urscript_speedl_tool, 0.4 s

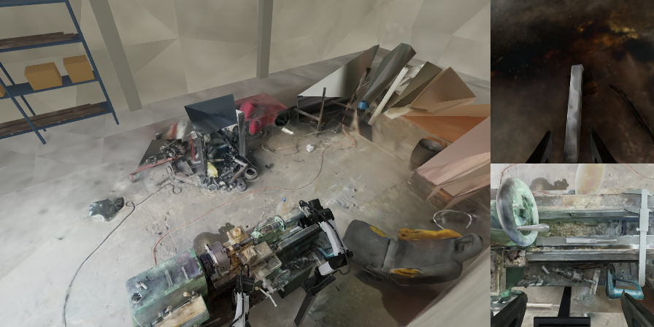R 386 1316 882, -25 88 40, 86 1 50, 92. L -57 1747 539, -26 81 52, 96 14 26, 35. Camera 1765, 0 68 74, 100 0 0

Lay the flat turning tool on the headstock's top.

speedl(in_tool([0.000, 0.000, 0.000, 0.00, 0.00, 0.00]), a=5) # right
rq_move(0) # right
speedl(in_tool([0.000, 0.000, 0.000, 0.00, 0.00, 0.00]), a=5) # left
rq_move(154) # left
